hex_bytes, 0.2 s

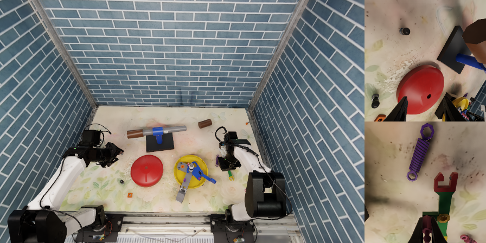R 244 836 350, -1 100 1, 99 1 17, 10. L -308 756 385, 34 84 43, 60 -54 59, 46. Camera 899, 1 78 63, 100 -2 0

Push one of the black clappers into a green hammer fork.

800800800800800800FFF77A71085996A75274B8D6
